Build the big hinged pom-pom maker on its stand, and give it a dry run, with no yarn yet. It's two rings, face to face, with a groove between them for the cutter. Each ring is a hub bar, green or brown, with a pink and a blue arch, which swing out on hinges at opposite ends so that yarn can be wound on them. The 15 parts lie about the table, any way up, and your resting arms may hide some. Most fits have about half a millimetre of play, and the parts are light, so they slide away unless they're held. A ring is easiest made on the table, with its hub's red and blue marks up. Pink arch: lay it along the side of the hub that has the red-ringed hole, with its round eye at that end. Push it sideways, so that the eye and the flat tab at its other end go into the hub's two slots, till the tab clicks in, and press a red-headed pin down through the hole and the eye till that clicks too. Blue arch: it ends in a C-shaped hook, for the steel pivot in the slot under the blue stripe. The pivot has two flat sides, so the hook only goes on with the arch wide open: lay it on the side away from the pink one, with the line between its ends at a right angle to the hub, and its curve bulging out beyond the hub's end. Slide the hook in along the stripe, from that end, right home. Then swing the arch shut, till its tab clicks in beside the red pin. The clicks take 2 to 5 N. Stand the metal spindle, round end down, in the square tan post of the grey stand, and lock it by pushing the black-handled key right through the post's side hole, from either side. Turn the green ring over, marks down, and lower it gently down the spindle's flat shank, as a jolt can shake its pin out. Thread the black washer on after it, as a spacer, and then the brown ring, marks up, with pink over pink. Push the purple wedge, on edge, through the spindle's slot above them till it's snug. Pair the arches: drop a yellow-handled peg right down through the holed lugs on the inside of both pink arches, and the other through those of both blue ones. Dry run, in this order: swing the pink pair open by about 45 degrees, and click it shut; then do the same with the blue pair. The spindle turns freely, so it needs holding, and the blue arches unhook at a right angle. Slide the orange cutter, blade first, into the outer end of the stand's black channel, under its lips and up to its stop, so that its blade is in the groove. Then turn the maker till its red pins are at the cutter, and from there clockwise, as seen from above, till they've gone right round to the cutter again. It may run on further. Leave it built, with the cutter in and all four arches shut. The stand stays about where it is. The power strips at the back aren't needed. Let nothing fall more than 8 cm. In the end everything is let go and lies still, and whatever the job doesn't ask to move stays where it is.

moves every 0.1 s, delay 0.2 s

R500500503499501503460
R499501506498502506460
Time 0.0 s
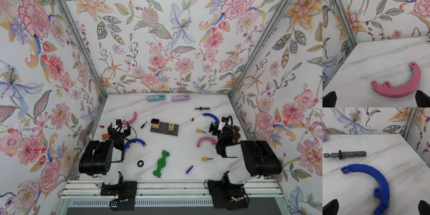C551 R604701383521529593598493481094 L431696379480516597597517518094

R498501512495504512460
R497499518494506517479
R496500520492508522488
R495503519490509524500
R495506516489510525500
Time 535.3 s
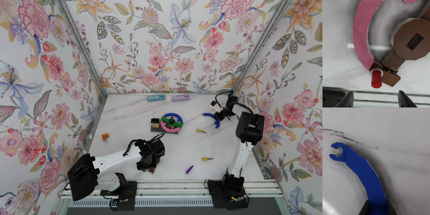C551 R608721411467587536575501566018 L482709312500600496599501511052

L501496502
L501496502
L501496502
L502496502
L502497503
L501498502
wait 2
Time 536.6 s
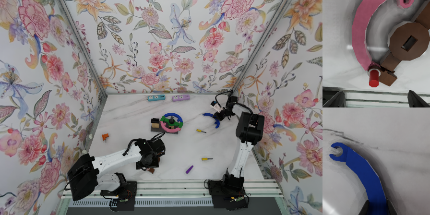C551 R608721411467587536575501566018 L483708314500600499599500511075

L517503522509502500500
L514505519508502500500
L511507516507502500500
L512509516507502500500
L512508515506502500500
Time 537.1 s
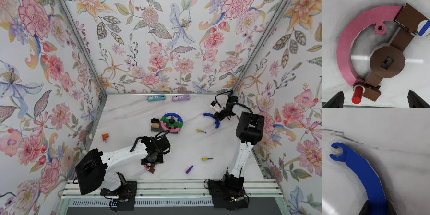C551 R608721411467587536575501566018 L489708321499600508600500509075

L511507514506502500500
L509506511505502500500
L508507509504503500500
L506509507503503500500
L505511506502502501500
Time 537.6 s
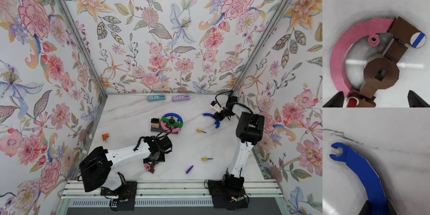C551 R608721411467587536575501566018 L492710324499599513600500509075

L503511505502502501500
L501510503502502502500
L500508502501502502500
L499508501501502502500
L499508501501502502500
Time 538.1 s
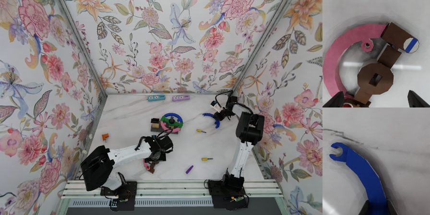C551 R608721411467587536575501566018 L493711326501599515600498509075

L499508501501502502500
L498508501500502502500
L498509500500502503500
L498509500500502503500
L498508500500502503500
L498508500500502502500
L498508500501502502500
L498508500501502502500
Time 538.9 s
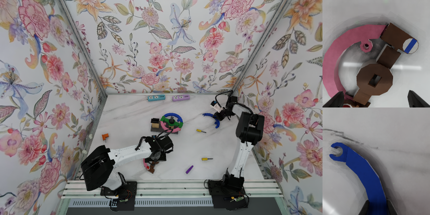C551 R608721411467587536575501566018 L494711326501599515600498509075

L498508500500502502500
L497508500500502503500
L497508500500502503500
L498514501500502503493
L498519501500502502493
L498520501500502502500
L497521500500503502500
L498519501501503502500
L498520501501502502500
L497519501500502502500
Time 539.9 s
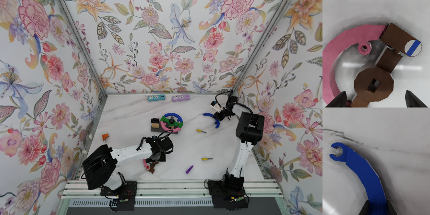C551 R608721411467587536575501566018 L494714326501599515600498509069

L497519501500502503500
L497516501500502503500
L497516501500502502500
L496515500500502502500
L495514500500502503500
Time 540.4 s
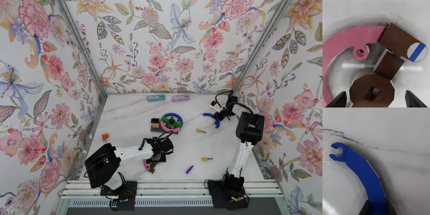C551 R608721411467587536575501566018 L494718326501599515600498508069

L495512499500502503500
L495511499500502503500
L495510499500502503500
L494511499500502503500
L494511500500502503500
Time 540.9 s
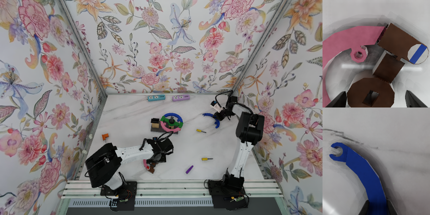C551 R608721411467587536575501566018 L495719327501599515600497508069

L494511500500502503500
L494510499500502503500
L495510499500502503500
L494510499500502503500
L494510499500502503500
L494510499500502503500
L494510499500502503500
L494510499500502503500
L494510499500502503500
L495508499500501503500
L498505500
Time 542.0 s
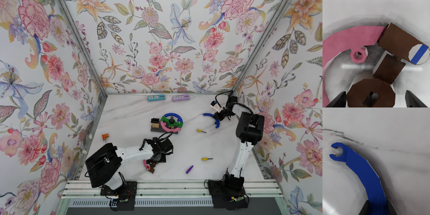C551 R608721411467587536575501566018 L494720326501599515600498507069

L500502501
hold
hold
hold
hold
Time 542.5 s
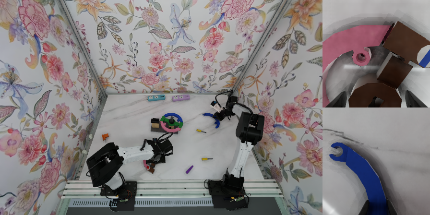C551 R608721411467587536575501566018 L493721326499599515600500507069

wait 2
L499500500500500500460
L499500500500500500460
L500500500500500500460
L500500500500500500460
L500500500500500500460
hold
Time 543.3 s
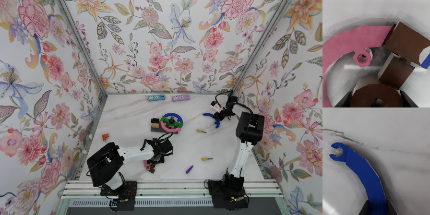C551 R608721411467587536575501566018 L493721326499599516600500507054

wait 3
R500493499
R500487499
R498475495500499500490
R496463491
R489462480502496499490
R483463472504494499490
R481470470504493499490
R478481468504492499490
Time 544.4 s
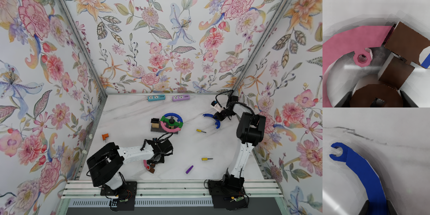C551 R607719408466588533575504566018 L493721326499599516600500507054

R477488468504492499490
R475489465504491500490
R473486469506490500490
R472484472507490500490
R470485472507489500490
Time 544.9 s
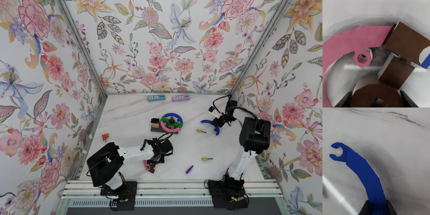C551 R598715390464589528569506572018 L493721326499599516600500507054

R467486474507489501490
R465487475506489501490
R464488476506490502490
R462488478506490502490
R461489480505491502490
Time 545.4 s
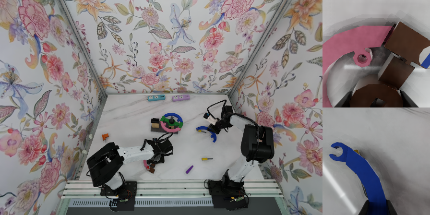C551 R587714378461589525561504579018 L493721326499599516600500507054

R460489482505492502490
R459490483504493502490
R459491484504494502490
R460491485504495502490
R460492487504497502490
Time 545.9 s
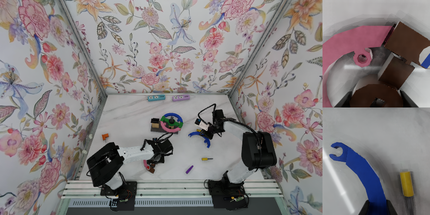C551 R570714367457588519547504588018 L493721326499599516600500507054

R460491488504498501490
R460491490504498501490
R460491491504499501490
R460491492504499502490
R460492492503500502490
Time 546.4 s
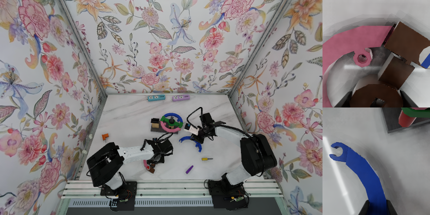C551 R554714360455588515538504593018 L493721326499599516600500507054

R461493493503500502490
R464495496503501502490
R468496500503501502490
R475496504503502502490
R479497508504503503490
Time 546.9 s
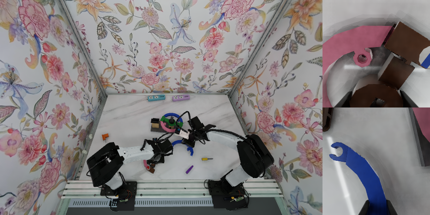C551 R537714352455588512531503595018 L493721326499599516600500507054

R482497510505503503490
R483499510505502503490
R485500509504502503490
R487500509504502503490
R490497509504502503490
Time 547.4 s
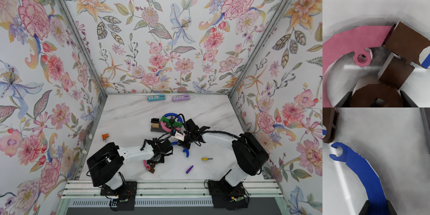C551 R531717351455588512531503595018 L493721326499599516600500507054

R491498508503501502490
R491500507503501502490
R490502507503501502490
R491499507503501502490
R493496507503501503490
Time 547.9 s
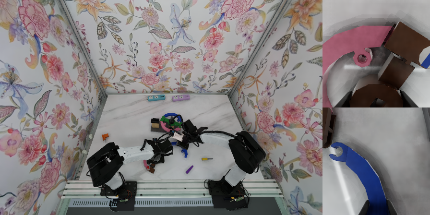C551 R529718352455588512532503595018 L493721326499599516600500507054

R494495507503501502490
R495495507503501502490
R495495506503501502490
R495494506503501502490
R495495506503501502490
R495495506503501502490
R495495506503501502490
R495495506503501502490
R495495505503501502490
R495495504502501502490
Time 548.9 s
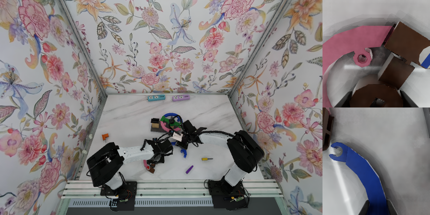C551 R528719352455588513532502595018 L493721326499599516600500507054

R497496503
R498496503
R498497503
R498497503
R498496503
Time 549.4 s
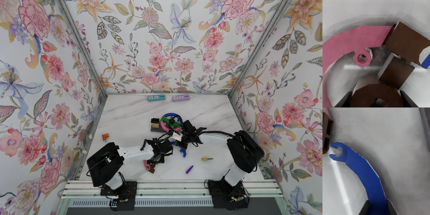C551 R527719353454588514533502594018 L493721326499599516600500507054

R498497503
R498497503
R498497503
R498497503
R498497503
R498497503
R499497502
R499497502
R499497502
R499497502
R499497502
R499497502
R499497502
R499497502
R499497502
R499498501
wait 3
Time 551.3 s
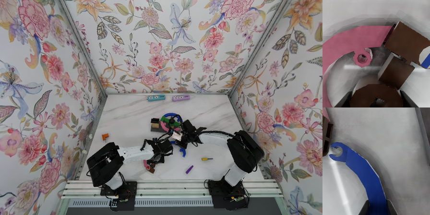C551 R527719353453587515533501594018 L493721326499599516600500507054

R499501500
R499502499
R498505498
R497508496
R497510495
R499512494
R502513494
R504512493
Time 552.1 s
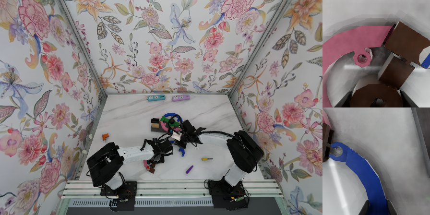C551 R525718354452586517533500594018 L493721326499599516600500507054

R504512493498500498490
R505512492498499498490
R505511492498499498490
R505511492498499497490
R505511493498499497490
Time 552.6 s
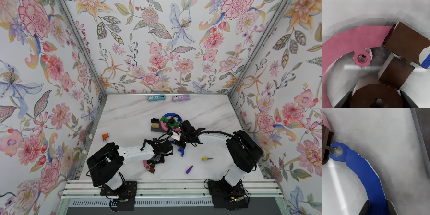C551 R524718354451586517533500594018 L493721326499599516600500507054

R505511493498499497490
R504511493498499498490
R504511493498499498490
R504511492498499498490
R505511492497499497490
R505511492497499497490
R505511492497499497490
R505511492497499497490
R505511492497499497490
R505510492498499498490
R504508493
R503504496
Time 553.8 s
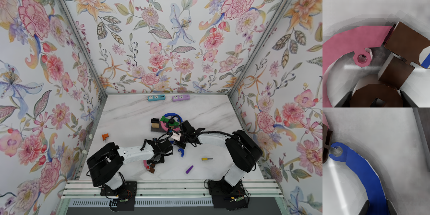C551 R524719354452586517533500594018 L493721326499599516600500507054

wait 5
R500501498
R499501497
R498500496
R498501494
R498500494
R498500495
R499501495
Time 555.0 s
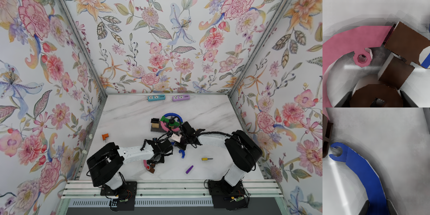C551 R526721352453587516533501594018 L493721326499599516600500507054

R499501496
R500501496
R500501496
R500501496
R500501496
R500501496
R500501496
R500501496
R500502496
R500502497
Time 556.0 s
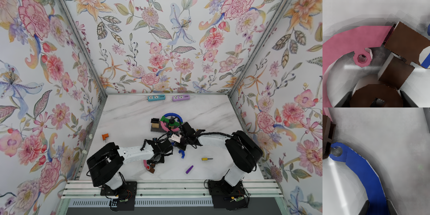C551 R525721352452586516532500595018 L493721327499599516600500507054

R501502497
R501502497
R501502497
R501502497
R501502497
R501502497
R501502497
R501502497
R501502498
R501501498
R501501498
R501501499
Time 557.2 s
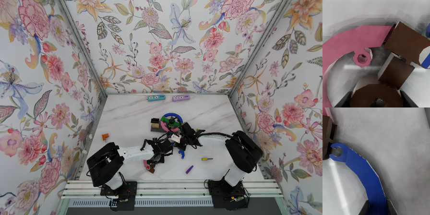C551 R525721351452586516533500595018 L493721327499599516600500507054

R501501499
R501501499
R502501499
R502501499
R502501499
R502501499
R502501500
hold
hold
hold
hold
hold
hold
hold
hold
R500501500
R500501499
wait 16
R500501499
R500501498
R499501497
R499501496
R498501496
R498501495
R498501495
R499501495
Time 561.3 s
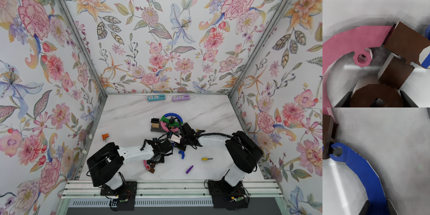C551 R525721351452586516533500595018 L493721327499599516600500507054

R499501496
R499501497
R499501497
R499501497
R499501497
R499501497
R499501497
R499501497
R499501497
R499501497
R499501497
R499501497
R499501497
R499500497
R500500497
R500500498
R500500498
R499500498
R499500498
R499500498
R499500498
R499500498
R499500497
R498500497
R498499496
